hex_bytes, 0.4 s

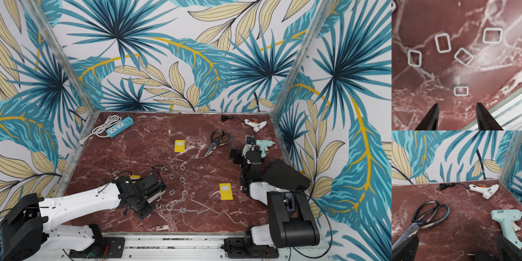R 245 749 512, 8 28 96, 100 2 -8, 92. L -189 828 249, 6 99 9, 69 2 -73, 44. Camera 882, 2 77 63, 100 -2 0

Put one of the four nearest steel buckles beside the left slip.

8008008008008008000007FB7F388080781C7EB890
